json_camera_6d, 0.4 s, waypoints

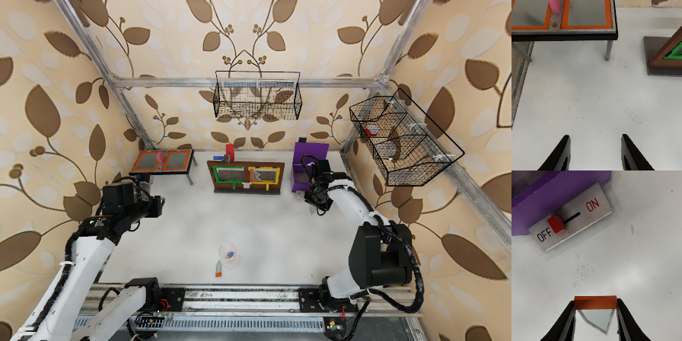R 252 140 786, 8 44 90, 85 45 -29, 37. L -369 113 685, 0 -10 99, 100 0 -1, 45. Camera 801, 0 -63 -78
{"right": {"position": [0.252, 0.140, 0.786], "rotation": [0.527, -0.781, 0.333, 0.846, 0.447, -0.290], "gripper": 0.037}, "left": {"position": [-0.369, 0.113, 0.685], "rotation": [-0.003, -0.995, -0.101, 1.000, -0.003, -0.005], "gripper": 0.045}}

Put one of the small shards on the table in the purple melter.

{"right": {"position": [0.250, 0.011, 0.827], "rotation": [0.176, -0.981, 0.080, 0.981, 0.169, -0.093], "gripper": 0.032}, "left": {"position": [-0.369, 0.113, 0.685], "rotation": [-0.005, -0.995, -0.103, 1.000, -0.004, -0.007], "gripper": 0.046}}
